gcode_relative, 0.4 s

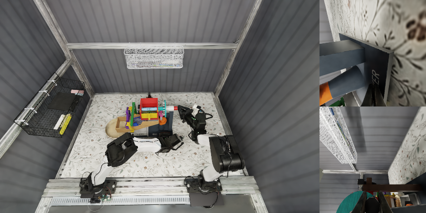R 421 -189 208, 85 52 0, 0 1 -100, 17. L 323 -91 19, 79 0 -61, -61 -1 -79, 0. Camera -119 -55 894, 63 0 -78, -1 -100 -1

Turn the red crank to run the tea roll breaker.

T1 G91 G1 X1.8 Y0.1 Z2.1 A0.2 B-0.1 C-0.2 S8.0
